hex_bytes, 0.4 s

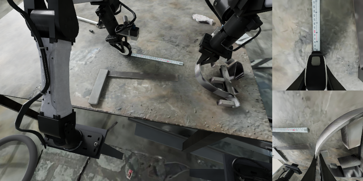R 206 381 347, -27 96 11, 85 29 -43, 6. L -105 420 512, 27 95 -12, -36 -2 -93, 35. Camera 457, -9 85 52, 99 11 0

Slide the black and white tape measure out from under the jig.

800800800800800800FFF7FB80280180280E7F2FFF
